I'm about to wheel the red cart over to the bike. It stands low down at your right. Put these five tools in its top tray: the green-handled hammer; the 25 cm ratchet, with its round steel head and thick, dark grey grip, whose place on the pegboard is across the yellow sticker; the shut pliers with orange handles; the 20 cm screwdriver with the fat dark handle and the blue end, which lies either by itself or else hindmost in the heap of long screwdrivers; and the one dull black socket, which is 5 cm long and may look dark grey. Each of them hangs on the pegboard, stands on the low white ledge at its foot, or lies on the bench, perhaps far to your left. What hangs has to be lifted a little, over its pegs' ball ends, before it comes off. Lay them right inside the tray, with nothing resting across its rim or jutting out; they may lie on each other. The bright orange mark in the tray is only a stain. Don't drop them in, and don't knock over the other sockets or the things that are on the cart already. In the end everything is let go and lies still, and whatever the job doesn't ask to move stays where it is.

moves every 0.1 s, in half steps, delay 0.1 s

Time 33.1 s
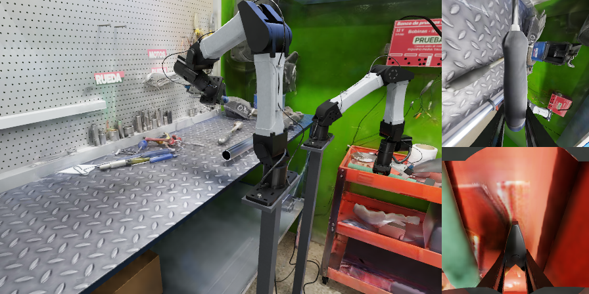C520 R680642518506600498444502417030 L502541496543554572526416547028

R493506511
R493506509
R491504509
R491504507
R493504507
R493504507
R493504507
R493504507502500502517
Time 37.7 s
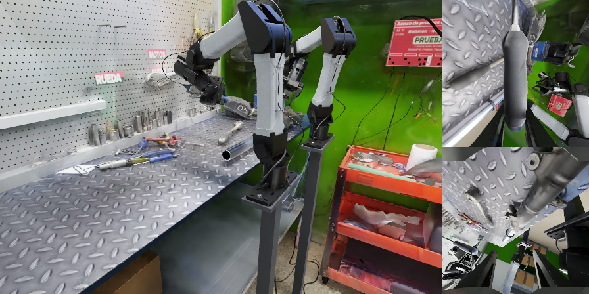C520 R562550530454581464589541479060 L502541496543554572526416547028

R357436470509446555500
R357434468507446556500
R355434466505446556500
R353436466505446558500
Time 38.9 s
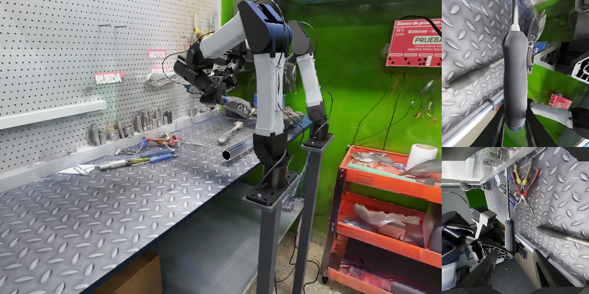C520 R493538511446553434529585545060 L502541496543554572526416547028

R477536438490500497500
R490536449489502489500
R497524468491504491500
R500518482493504493500
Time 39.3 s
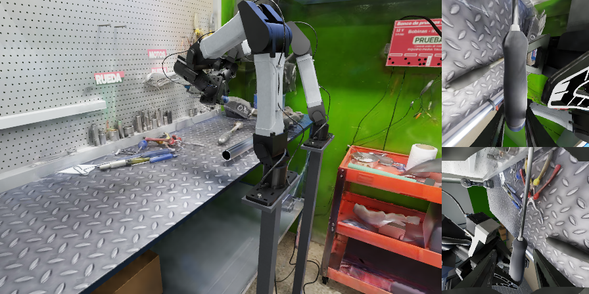C520 R487543501447551432527586543060 L502541496543554572526416547028

R505514494496502494500
R508510497
R508508499
R508506499
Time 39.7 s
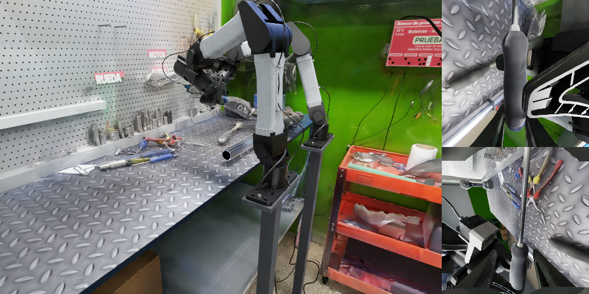C520 R487544500447551433530586542060 L502541496543554572526416547028

R508506499
R508506499
R508504499
R506500499
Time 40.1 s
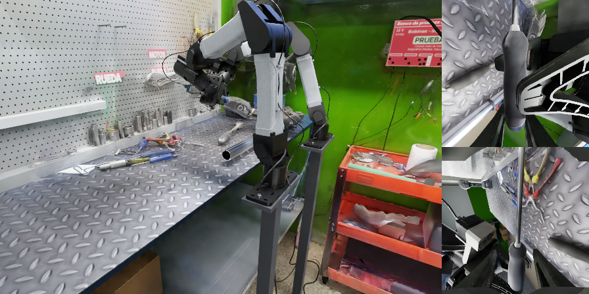C520 R488545500448552432531585541060 L502541496543554572526416547028

R504496500
R502492500
R502492500
R500492500
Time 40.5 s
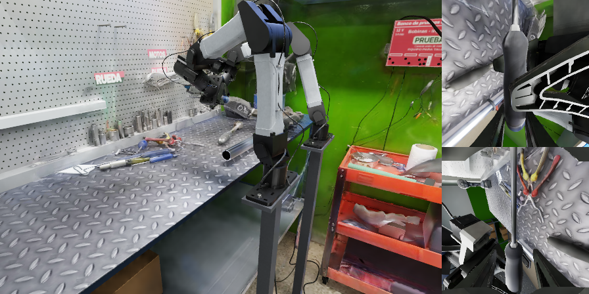C520 R488546500448552432531586541060 L502541496543554572526416547028

R500492500
R500492500
R500494500
R500494500
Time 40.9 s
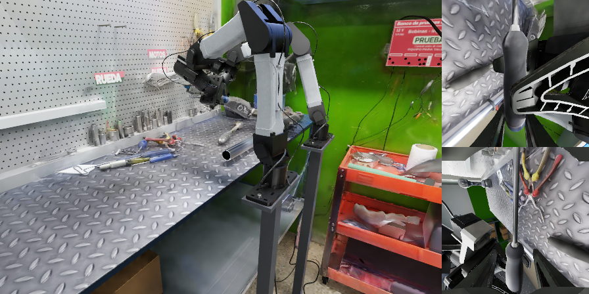C520 R488545500448551432530586541060 L502541496543554572526416547028

R500494500
R500494500
R500494500
R500494500
R500494502
R500496500
R500496500
R500496500
R500496500
R500496500500500500460
R500498500500502500460
R500498500500502500474
R500498500500500500488
